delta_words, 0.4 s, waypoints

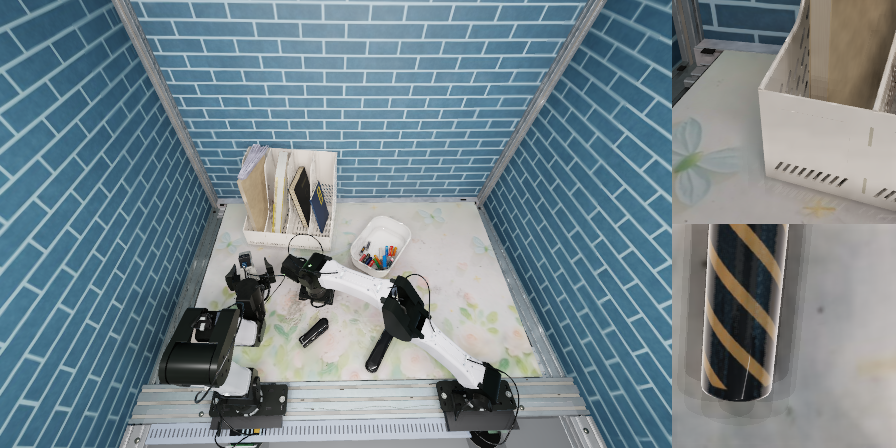R -50 879 404, 2 98 17, 99 0 -16, 62. L -265 769 462, -29 18 94, 96 3 29, 91. Camera 895, 1 77 64, 100 -1 0

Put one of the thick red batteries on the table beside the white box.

R right 24 up 81 away 10 tipaway 2 cw 1 tipleft 3 close 1 L right 0
